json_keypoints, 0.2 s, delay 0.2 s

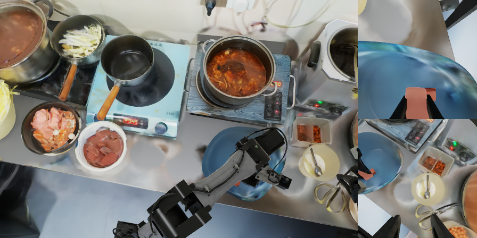R 266 -286 254, 47 31 -83, 55 -83 0, 44. L 249 -76 91, -11 -32 -94, -95 32 0, 24. Camera 89 139 1018, 32 5 -95, 17 -99 0
{"right": {"points": [210.2, -323.3, 352.7, 248.8, -258.9, 253.7, 284.2, -312.2, 253.5]}, "left": {"points": [261.7, -37.5, 204.4, 228.2, -68.5, 91.3, 269.6, -82.5, 91.3]}}

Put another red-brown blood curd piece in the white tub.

{"right": {"points": [210.5, -323.5, 352.6, 249.1, -259.1, 253.7, 284.5, -312.3, 253.5]}, "left": {"points": [261.0, -31.1, 219.1, 227.4, -61.8, 106.1, 267.5, -74.7, 105.5]}}
